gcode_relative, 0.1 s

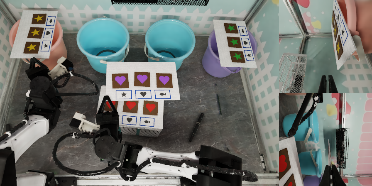R 260 76 252, 99 11 1, -1 -4 100, 3. L 420 353 228, 86 52 -1, -2 1 -100, 0. Camera 3 -1 873, 42 -4 -91, -1 -100 5

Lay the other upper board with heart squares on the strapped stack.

T1 G91 G1 X-9.2 Y7.9 Z-3.7 A0.1 B0.1 C-0.1 S0.0
